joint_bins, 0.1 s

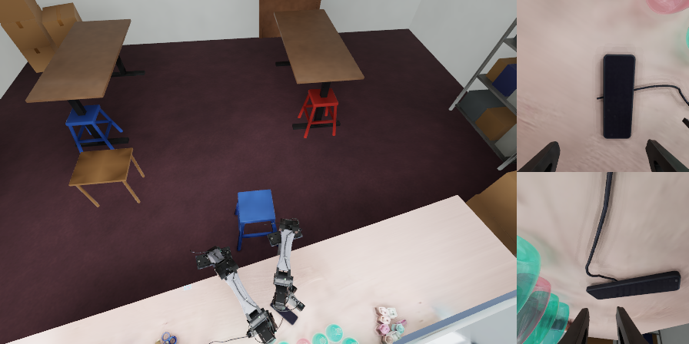R joints 18 130 112 -59 -24 104, 446 -11 77, 6 45 -89, -99 -9 -11, 27. L joints -28 108 91 -63 -13 -59, 371 84 118, 25 14 -96, 53 -85 2, 80. Camera 587 -136 1597, -56 18 -81, 31 95 0

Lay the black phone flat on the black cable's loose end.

126 116 119 125 128 127 79 128 126 127 127 128 128 222
